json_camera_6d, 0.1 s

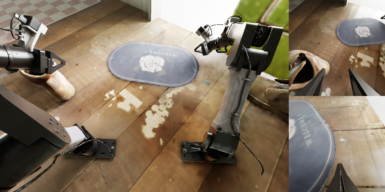R 314 -280 768, -52 -6 85, 71 -59 39, 0. L -314 -124 447, 25 -20 95, 95 25 -20, 58. Camera 546, -3 -52 -85
{"right": {"position": [0.314, -0.280, 0.768], "rotation": [-0.480, -0.806, -0.346, 0.710, -0.589, 0.387], "gripper": 0.000}, "left": {"position": [-0.314, -0.124, 0.447], "rotation": [0.197, -0.948, -0.248, 0.948, 0.249, -0.197], "gripper": 0.058}}

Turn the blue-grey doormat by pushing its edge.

{"right": {"position": [0.320, -0.282, 0.775], "rotation": [-0.473, -0.792, -0.386, 0.715, -0.601, 0.357], "gripper": 0.000}, "left": {"position": [-0.315, -0.124, 0.447], "rotation": [0.197, -0.948, -0.249, 0.948, 0.249, -0.197], "gripper": 0.058}}
